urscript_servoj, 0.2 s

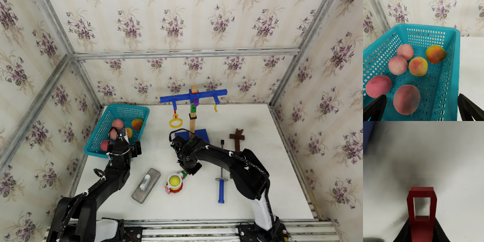R joints 46 121 90 -56 -1 92, 280 -2 36, 5 6 -100, -71 -70 -7, 24. L joints -8 75 30 21 -17 -4, 384 302 143, 90 18 -40, 16 -98 -6, 94. Camera -113 27 923, 63 0 -78, -2 -100 -1
servoj([0.8003, 2.1063, 1.5789, -0.9811, -0.0217, 1.6090]) # right
rq_move(190) # right
servoj([-0.1330, 1.3113, 0.5187, 0.3653, -0.2956, -0.0692]) # left
rq_move(0) # left

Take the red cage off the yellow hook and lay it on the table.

servoj([0.7982, 2.1090, 1.5759, -1.0209, -0.0308, 1.6084]) # right
rq_move(219) # right
